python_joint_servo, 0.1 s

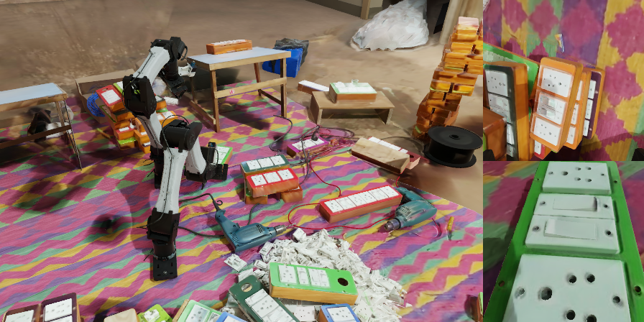R joints 63 124 51 44 -6 -2, 212 233 13, 30 83 -48, 94 -35 -3, 94. L joints 63 66 85 -82 -14 39, 72 456 296, -1 51 -86, 45 -77 -46, 95. Camera 82 -1110 906, 15 83 -54, 98 -18 0
right.servo_j([1.105, 2.170, 0.891, 0.772, -0.105, -0.036])
right.gripper.move(0.094)
left.servo_j([1.093, 1.147, 1.483, -1.427, -0.241, 0.682])
left.gripper.move(0.095)

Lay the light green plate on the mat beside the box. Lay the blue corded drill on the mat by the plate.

right.servo_j([1.104, 2.159, 0.891, 0.759, -0.101, -0.037])
right.gripper.move(0.095)
left.gripper.move(0.092)
